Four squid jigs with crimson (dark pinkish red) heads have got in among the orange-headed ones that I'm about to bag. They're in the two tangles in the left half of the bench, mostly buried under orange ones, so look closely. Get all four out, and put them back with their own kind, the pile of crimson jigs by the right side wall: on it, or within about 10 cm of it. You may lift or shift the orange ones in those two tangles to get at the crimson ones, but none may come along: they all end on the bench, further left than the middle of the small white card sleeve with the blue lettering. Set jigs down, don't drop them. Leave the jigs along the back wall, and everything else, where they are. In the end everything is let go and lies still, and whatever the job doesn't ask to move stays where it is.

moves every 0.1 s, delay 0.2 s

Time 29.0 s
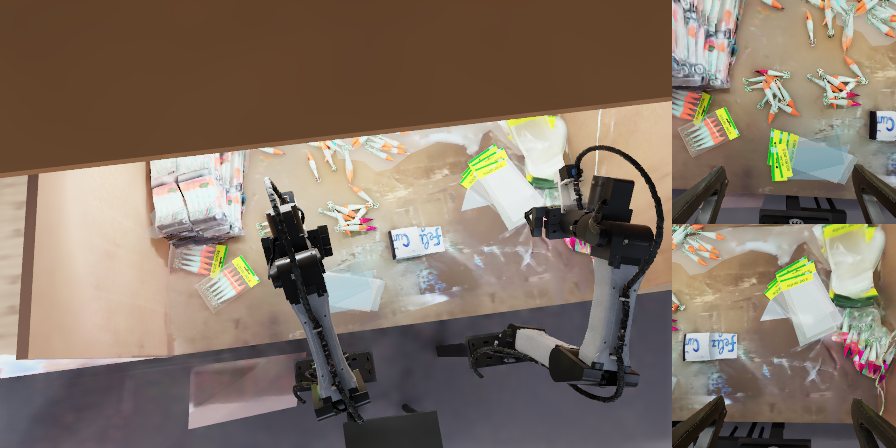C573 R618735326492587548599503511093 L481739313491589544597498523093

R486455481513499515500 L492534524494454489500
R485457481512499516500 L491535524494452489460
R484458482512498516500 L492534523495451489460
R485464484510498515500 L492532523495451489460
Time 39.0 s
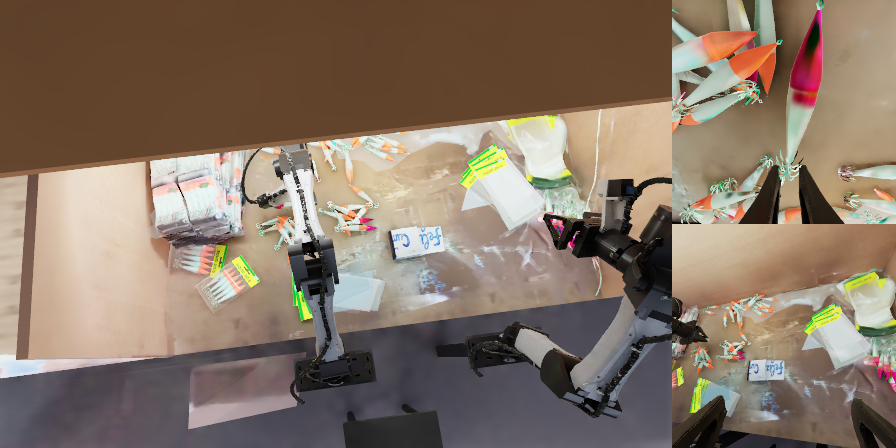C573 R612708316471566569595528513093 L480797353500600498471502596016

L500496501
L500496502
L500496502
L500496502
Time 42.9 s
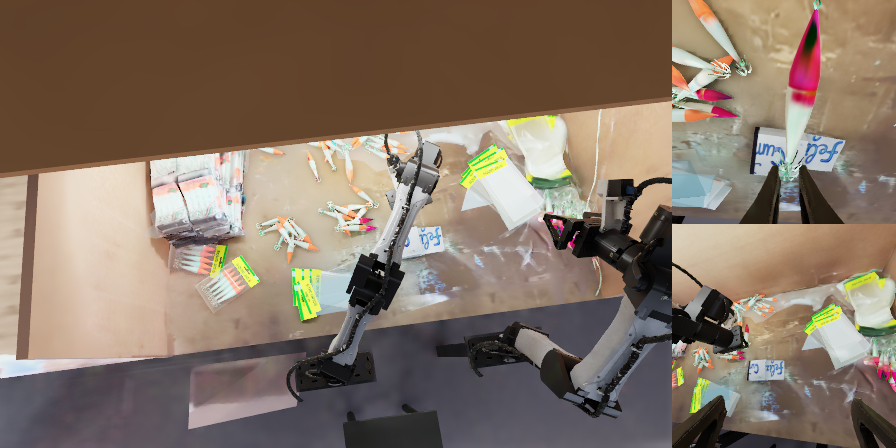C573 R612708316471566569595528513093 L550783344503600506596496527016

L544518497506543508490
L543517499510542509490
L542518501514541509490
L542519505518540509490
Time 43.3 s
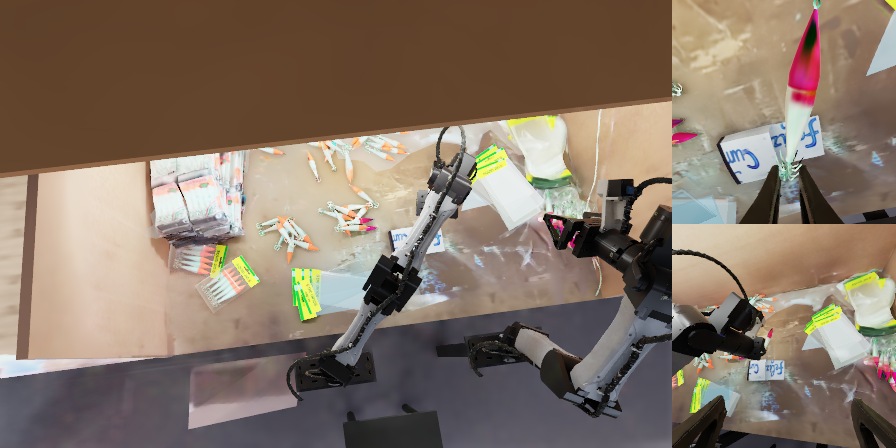C573 R612708316471566569595528513093 L565784341503600508599498489016

L543519507520539508490
L544511510523539507490
L547501513526539504490
L549495514527540502490
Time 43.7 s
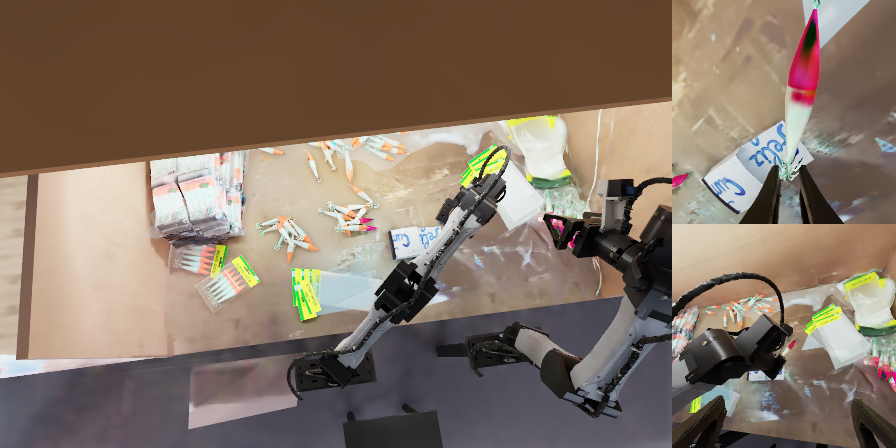C573 R612708316471566569595528513093 L580790336501598519584510446016

L550493514528540502490
L552493514528540502490
L553494513527539502490
L554494511527540502490
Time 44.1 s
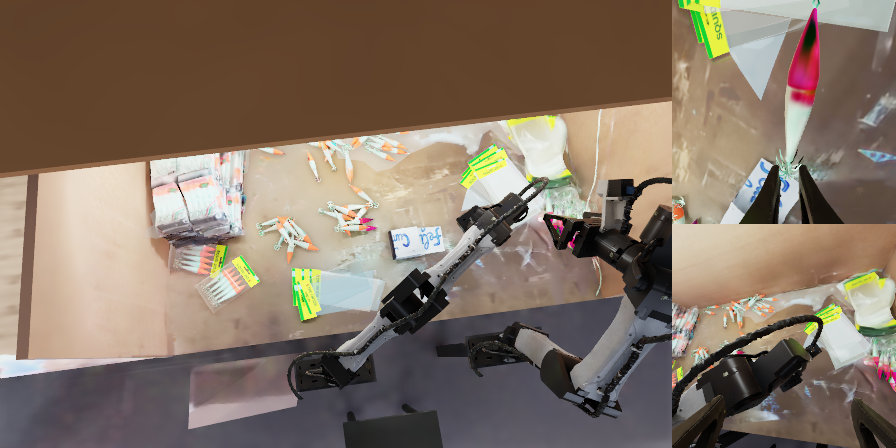C573 R612708316471566569595528513093 L594792335509593536555525421016

L555494511527540501490
L555496509527540501490
L556495509527540501490
L558496507526540501490
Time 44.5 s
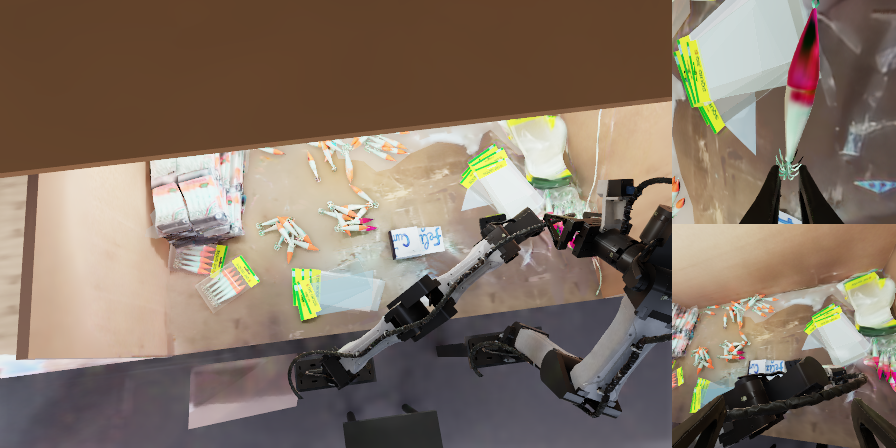C573 R612708316471566569595528513093 L609792334524585547520543412016

L558502505525540502490
L559511503523540503490
L558519505521537502490
L557521507519533501490
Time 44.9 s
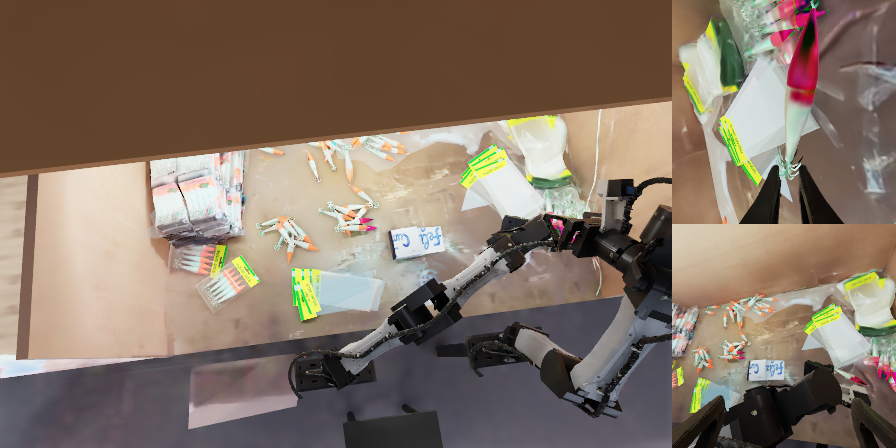C573 R612708316471566569595528513093 L624788334541575552486562423016

L552524510515526499490
L548528512512520499490
L538533512508513498490
L530537511505508498490
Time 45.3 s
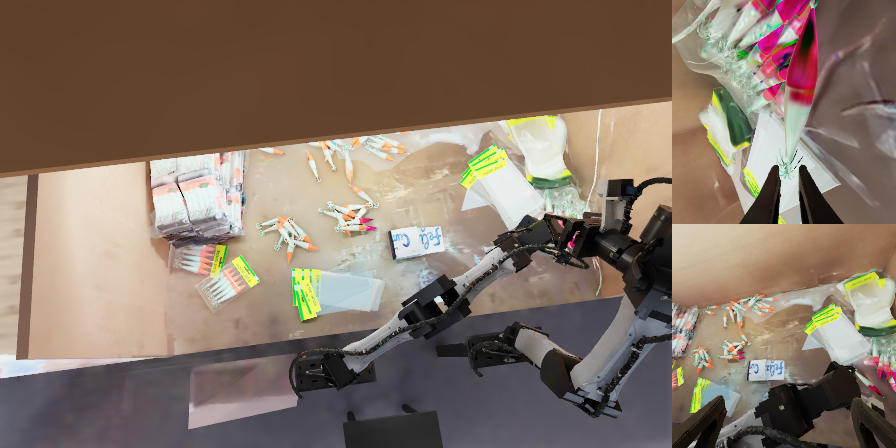C573 R612708316471566569595528513093 L638794335554569549463571440016

L521536508502505498490
L517531506502504498490
L512523504501503498490
L510518503502502497490
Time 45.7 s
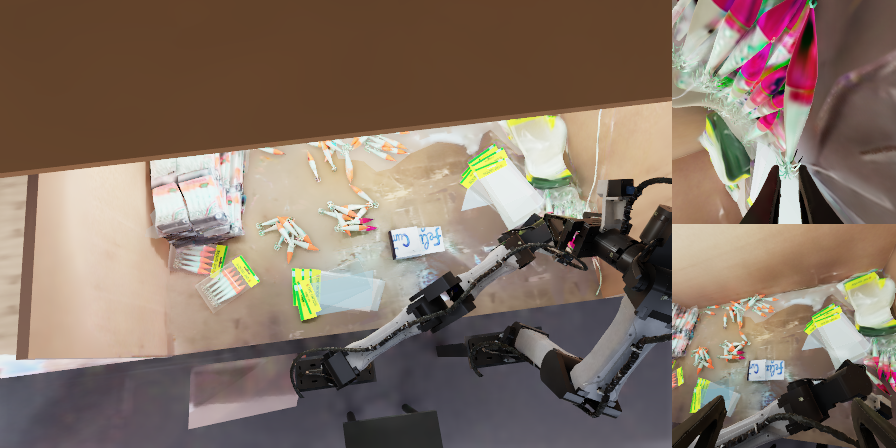C573 R612708316471566569595528513093 L645801338557567547459573445016

L509514502501502497490
L508514502501502497490
L508514502501502498514
L508514502501502498512
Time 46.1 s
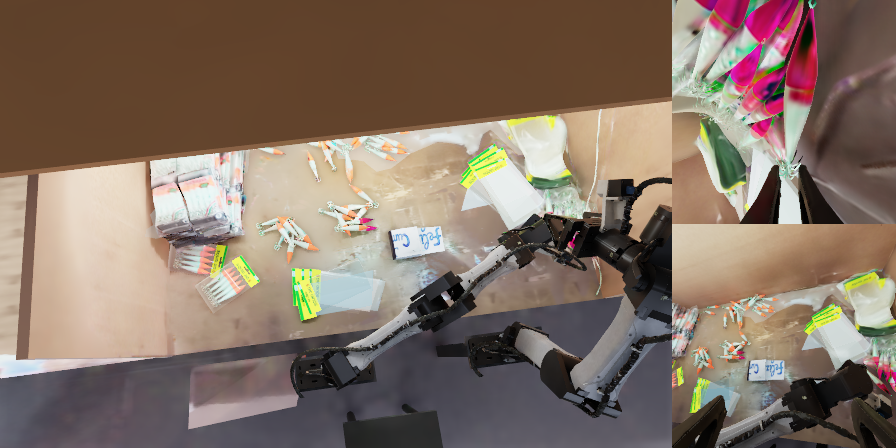C573 R612708316471566569595528513093 L646804339557567547459573446016

L507514502501502498509
L506516501
L505516500
L504511501
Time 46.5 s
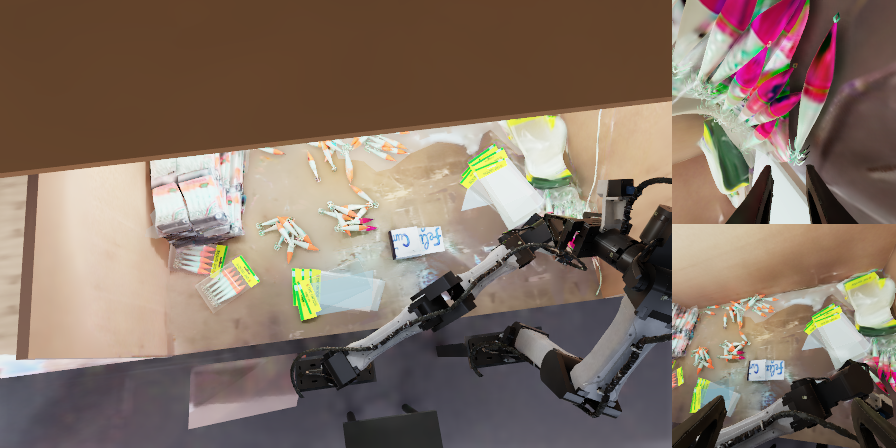C573 R612708316471566569595528513093 L647804339558566547459574447027

L503502501
L501503500
L499503500
L499503500
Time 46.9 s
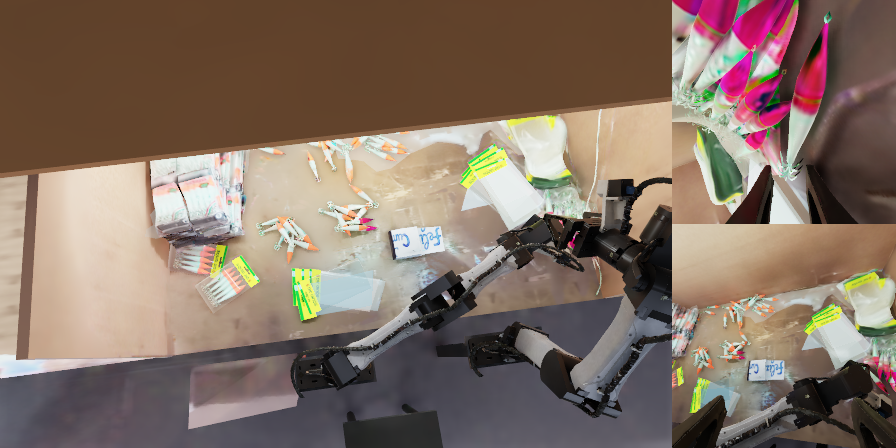C573 R612708316471566569595528513093 L648807339560565547459575448026

L499503499
L499503499
L498503499
L498502499
L498503499
L498503499
L498502499
L498503499
L498502499
L498502499
L499502499
L498503499
L498503499
L499502499
L498503499
L498502499
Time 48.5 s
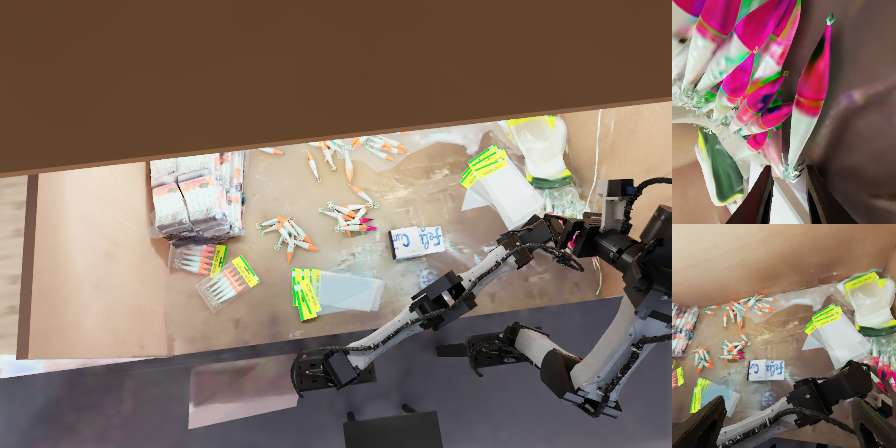C573 R612708316471566569595528513093 L648807339560565547460575448026

L497499499
L497496498
L493486496
L490477493
L480463488499499501500
L475449486499498499500
L466439485498493496500
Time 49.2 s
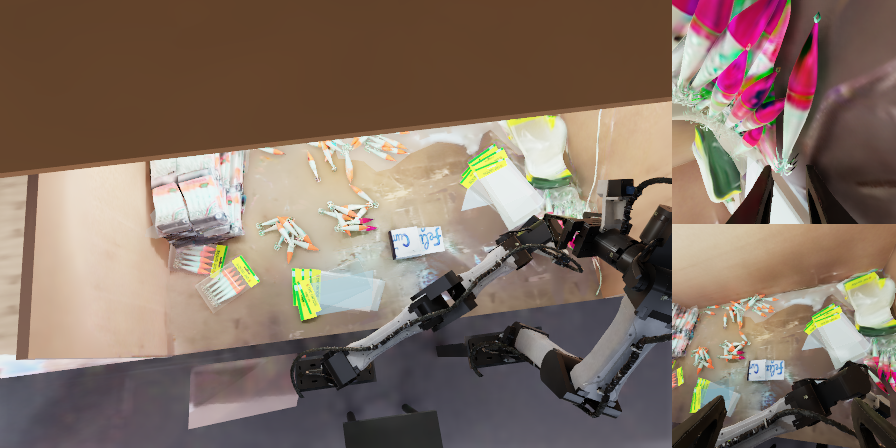C573 R612708316471566569595528513093 L646807338558567546458574447026

L464430489499488492500
L459431496497479489500
L455436502495471487500
L450450508492463488500
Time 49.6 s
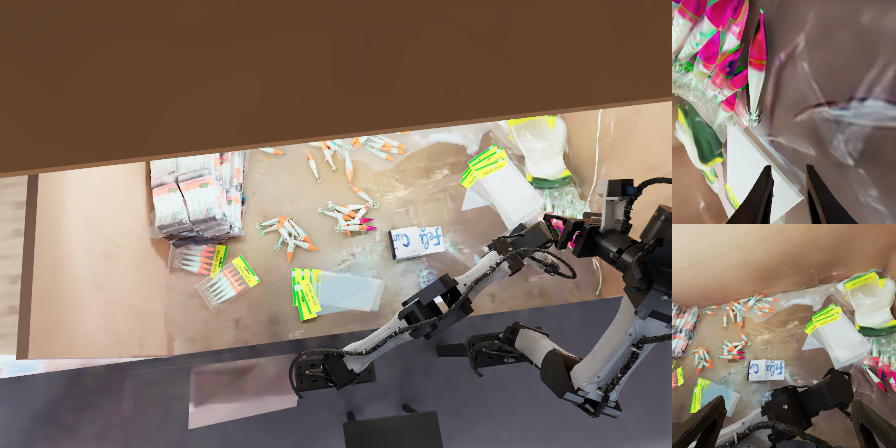C573 R612708316471566569595528513093 L632801330552574543456566439026

L445462511489458489500
L441470515487454489500
L437473516486452490500
L436472514486451490500
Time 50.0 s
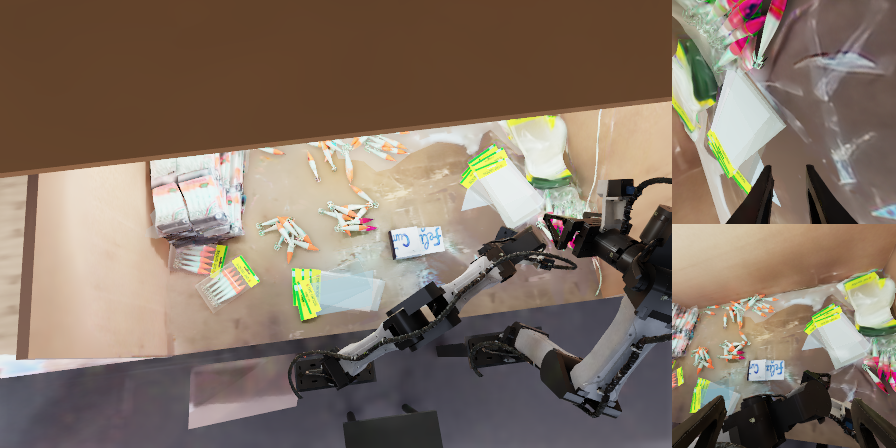C573 R612708316471566569595528513093 L617794327541578547479558421026

L436471511486452490500
L435472509486452490500
L435474507486452491500
L435476506486452492500
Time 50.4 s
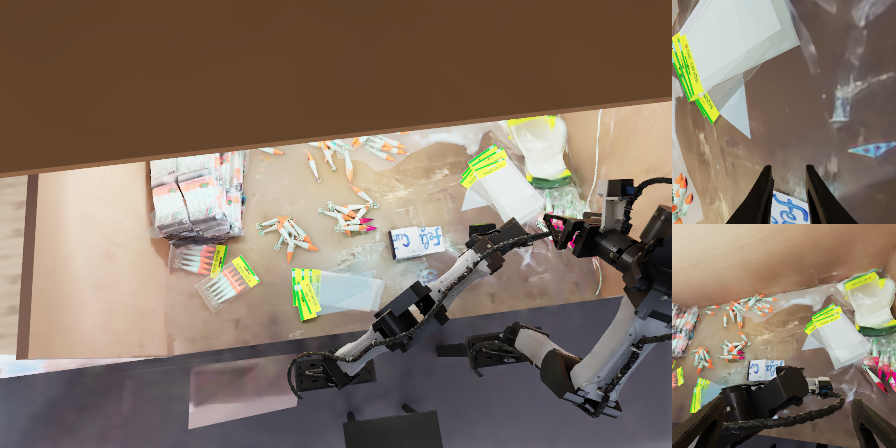C573 R612708316471566569595528513093 L600793329524585547514544411026

L436478504485453492500
L437478503485454492500
L439476503485454492500
L442474502486455491500
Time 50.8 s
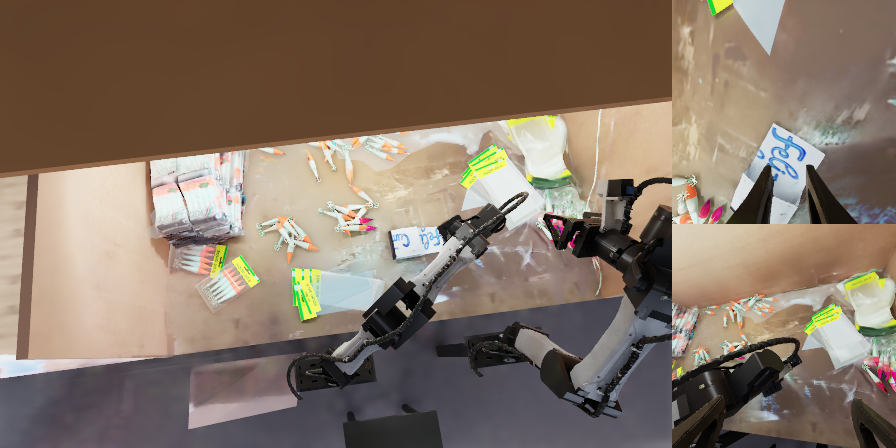C573 R612708316471566569595528513093 L577793330504594535558526423026

L444473502487455491500
L445474501488456492500
L445474501488456492500
L446475502492456493500
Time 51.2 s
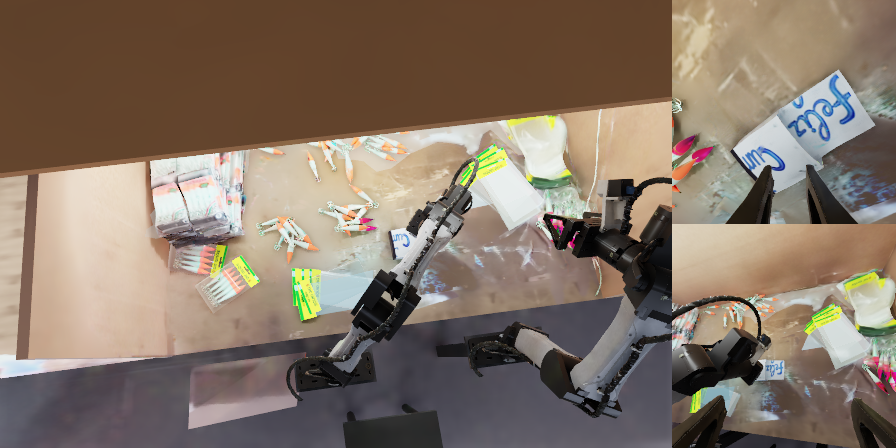C573 R612708316471566569595528513093 L556793331495599516588512453026

L447476502496456494500
L449476502501455496500
L449477501505455498500
L449479501508454500500
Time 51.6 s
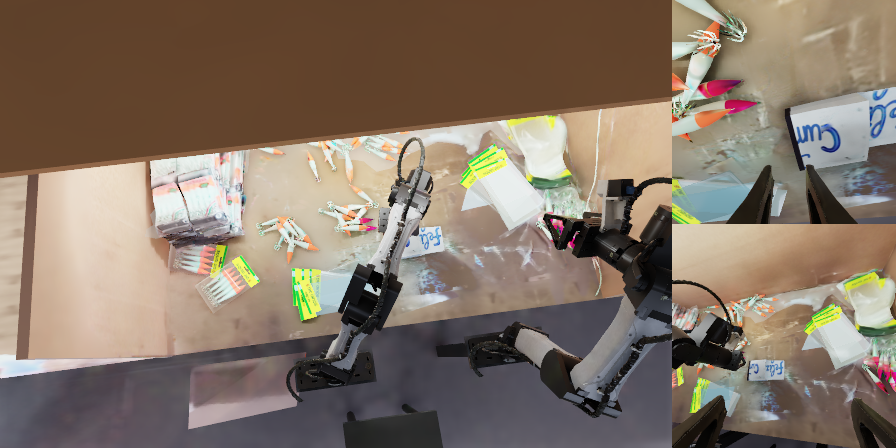C573 R612708316471566569595528513093 L540792331495600501599505490026

L448481504510453502500
L448482507512453503500
L446482511514452504500
L444483512514452506500
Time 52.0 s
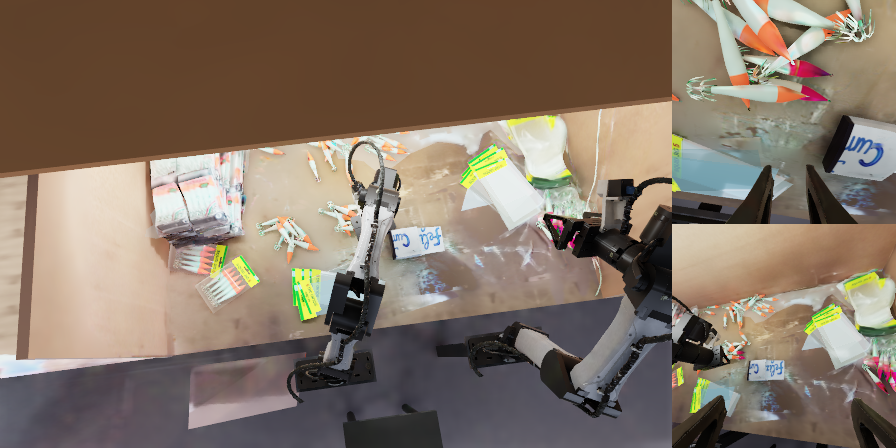C573 R612708316471566569595528513093 L524790329496600498594505534026

L442482513515452507500
L441482512514452508500
L440482511514452508500
L439482510514452509500
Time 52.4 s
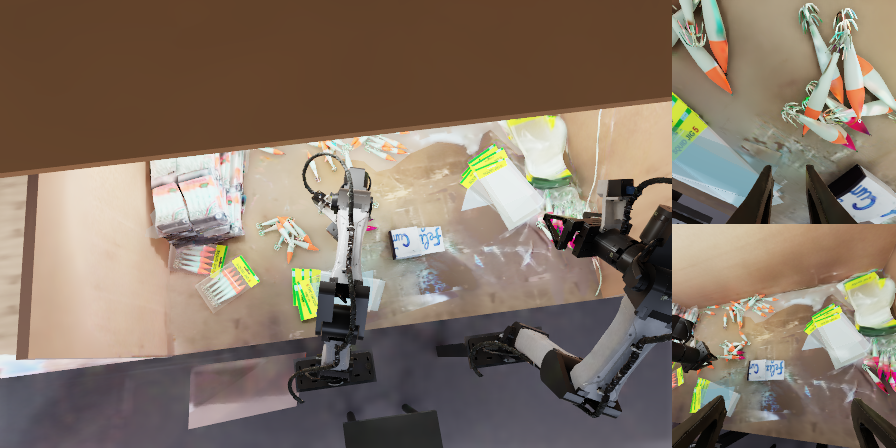C573 R612708316471566569595528513093 L506789329492600501563504577026

L439482509513452509500
L439482507513452509500
L438481508513452510500
L437481509512452510500
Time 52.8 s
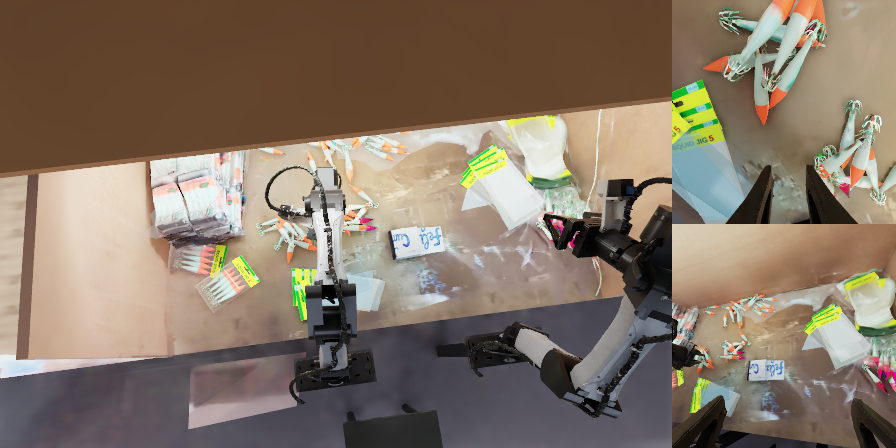C573 R612708316471566569595528513093 L490789330487599501521501598026

L437481511512452510500
L438488509510455510500
L439493505507459509500
L441498503506467508500
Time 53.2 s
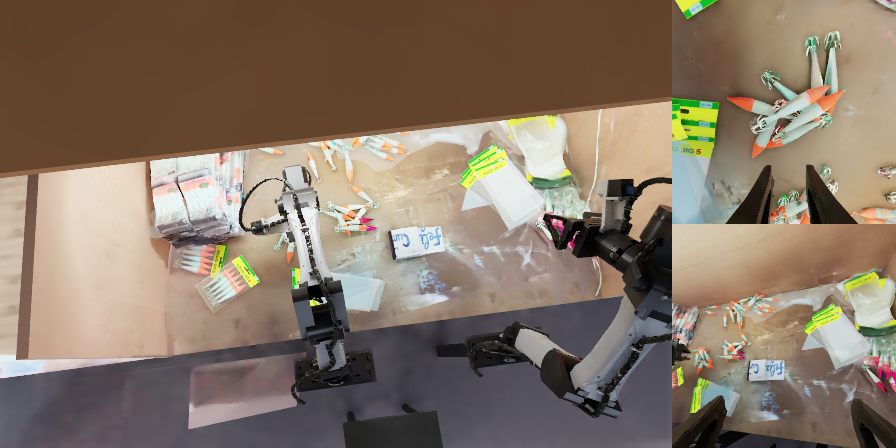C573 R612708316471566569595528513093 L473787331482598502475493596026

L442500504505474508500
L449502503504483507500
L455502506504490507500
L465499507504495507500
